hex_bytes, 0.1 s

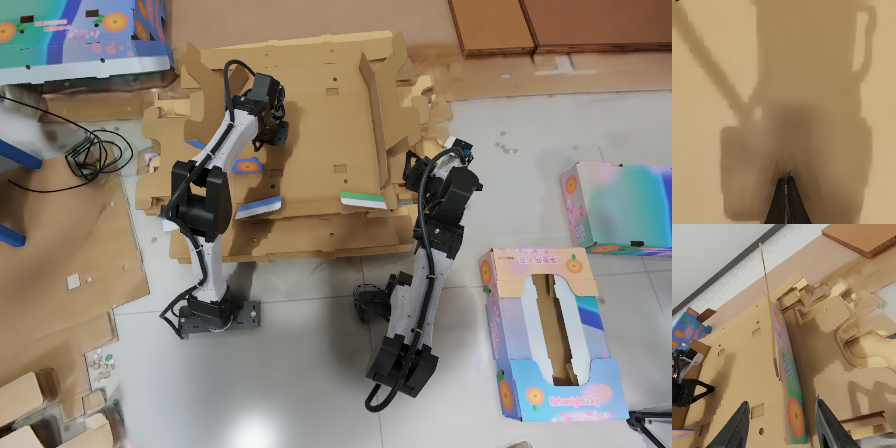R 211 752 456, -16 31 94, 85 52 -3, 45. L -145 903 607, 10 93 36, 97 0 -26, 0. Camera 1017, 3 93 36, 100 -3 0

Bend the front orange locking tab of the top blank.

8008008008008117F8808800800800800800800FFF
